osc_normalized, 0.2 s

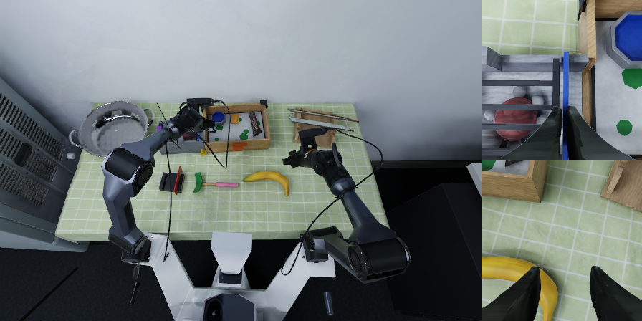R 277 -243 169, 52 11 -85, 22 -98 1, 35. L 435 122 115, 46 4 -89, 7 -100 -1, 4. Camera -142 -29 938, 46 -2 -89, 0 -100 2

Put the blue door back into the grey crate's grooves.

[0.000, 0.000, 0.000, 0.000, 0.000, 0.000, 0.29, 0.000, 0.000, -0.006, 0.000, 0.000, 0.000, 1.00]
